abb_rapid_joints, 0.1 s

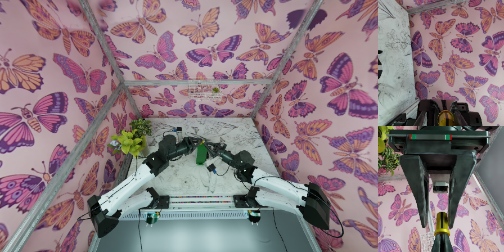R joints 49 59 31 44 -11 -87, 213 -12 356, 48 84 26, -13 -23 97, 6. L joints -44 57 54 -7 18 -74, 225 23 360, 48 -86 -16, -11 -24 96, 28. Camera -114 77 889, 65 0 -76, -1 -100 0
T_ROB_R: MoveAbsJ [48.6,58.7,30.6,43.7,-10.9,-87.2], vmax, fine, tool0;
T_ROB_R: g_MoveTo 5.7;
T_ROB_L: MoveAbsJ [-43.6,56.9,54.3,-6.9,17.5,-74.3], vmax, fine, tool0;
T_ROB_L: g_MoveTo 28.1;

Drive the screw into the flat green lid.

T_ROB_R: MoveAbsJ [48.6,58.7,30.6,43.7,-11.0,-87.2], vmax, fine, tool0;
T_ROB_R: g_MoveTo 0.0;
T_ROB_L: MoveAbsJ [-43.8,57.1,55.1,-6.8,17.2,-74.0], vmax, fine, tool0;
T_ROB_L: g_MoveTo 28.0;
